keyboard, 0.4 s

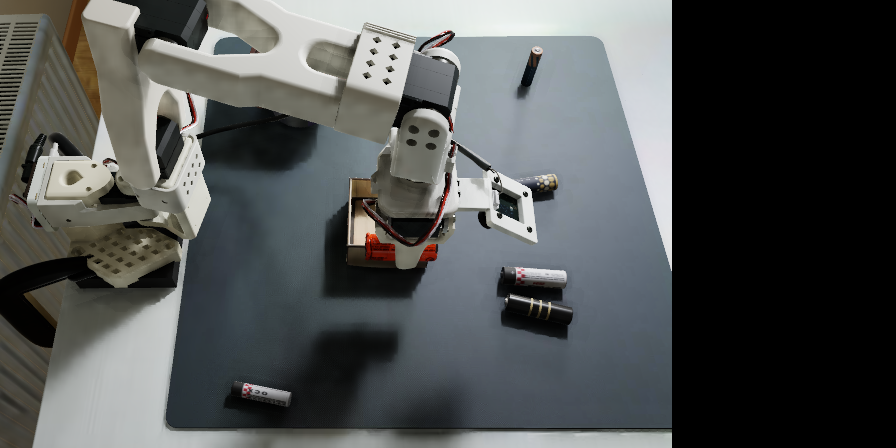R 47 408 227, 0 100 3, 2 -3 100, 18. Camera 476, 0 85 52, 100 0 0

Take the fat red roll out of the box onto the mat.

> d5 f29 s26 q2 l1 x12
